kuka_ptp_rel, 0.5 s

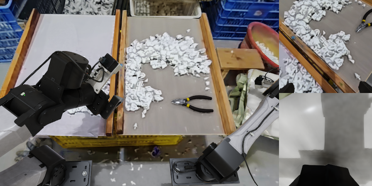R joints -52 169 144 -62 10 -99, 309 -665 274, -12 -12 -99, 73 -68 0, 57. L joints -36 46 37 -34 8 9, 207 61 565, 51 -52 -68, -73 -68 -3, 90. Camera -87 -2 1063, 49 -4 -87, -3 -100 3

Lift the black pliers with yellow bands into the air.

R: PTP_REL {A1 0.10, A2 0.27, A3 -1.29, A4 0.68, A5 -1.29, A6 0.15}
R: GRIP(91.6)
L: PTP_REL {A1 0.21, A2 -0.09, A3 -0.09, A4 0.10, A5 0.39, A6 0.30}
L: GRIP(91.2)
